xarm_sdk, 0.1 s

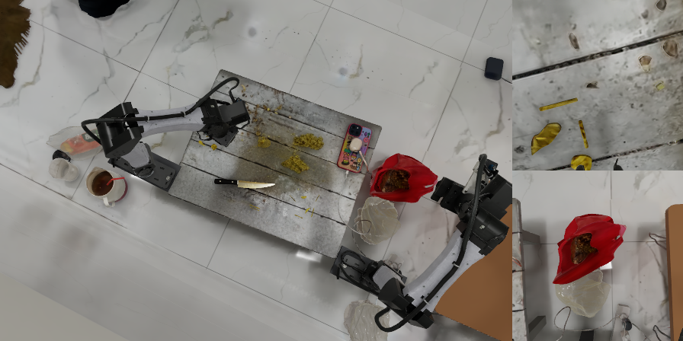R 275 -439 305, 46 2 -89, 2 -100 -2, 92. L 196 210 57, 6 -6 -100, -17 -98 4, 14. Camera -85 -43 1428, 16 8 -98, 44 -90 0
right.set_servo_cartesian([275.0, -439.0, 305.1, -178.9, -27.5, 0.4])
right.set_gripper_position(850)
left.set_servo_cartesian([195.7, 210.3, 57.0, 177.4, -4.1, -9.7])
left.set_gripper_position(132)

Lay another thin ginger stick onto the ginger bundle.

right.set_servo_cartesian([275.1, -438.9, 305.3, -178.9, -27.5, 0.4])
left.set_servo_cartesian([196.1, 215.9, 34.0, 177.4, -2.9, 0.6])
left.set_gripper_position(136)
